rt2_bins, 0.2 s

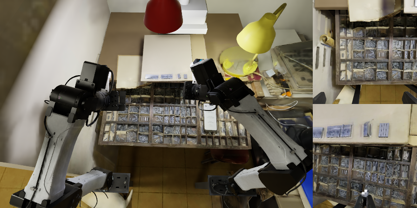R 346 -62 292, 52 29 -81, 11 -96 -27, 6. L 273 235 331, 48 -1 -88, 0 -100 1, 95. Camera -10 51 865, 45 2 -89, 2 -100 -1

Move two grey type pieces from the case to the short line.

0 150 122 136 129 128 128 251 128 128 128 128 128 128 0
